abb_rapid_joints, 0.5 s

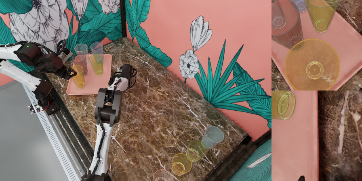R joints 42 145 115 -28 -39 12, 366 169 26, -12 75 -65, 62 -46 -64, 31. L joints -48 42 46 -72 -40 -57, 175 271 182, 66 20 -72, 29 -96 -1, 91. Camera 39 -508 873, 38 50 -78, 79 -61 0
T_ROB_R: MoveAbsJ [42.4,144.9,115.0,-27.9,-39.3,11.9], vmax, fine, tool0;
T_ROB_R: g_MoveTo 31.0;
T_ROB_L: MoveAbsJ [-48.3,41.8,46.5,-72.3,-39.7,-56.7], vmax, fine, tool0;
T_ROB_L: g_MoveTo 90.5;

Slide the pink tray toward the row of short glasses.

T_ROB_R: MoveAbsJ [44.6,144.2,112.1,-23.8,-38.4,14.4], vmax, fine, tool0;
T_ROB_R: g_MoveTo 26.6;
T_ROB_L: MoveAbsJ [-19.8,42.6,54.6,-61.2,-10.0,-10.1], vmax, fine, tool0;
T_ROB_L: g_MoveTo 91.6;
